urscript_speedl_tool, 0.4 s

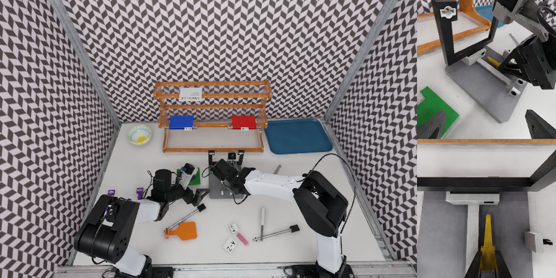R 75 836 455, -1 83 55, 100 1 -1, 15. L -52 801 421, 77 40 50, 61 -21 -76, 93. Camera 875, -2 77 64, 100 2 0

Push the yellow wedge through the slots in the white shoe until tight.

speedl(in_tool([0.001, 0.000, 0.002, 0.00, 0.00, -0.01]), a=5) # right
rq_move(255) # right
speedl(in_tool([0.000, 0.000, 0.000, 0.00, 0.00, 0.00]), a=5) # left
rq_move(0) # left
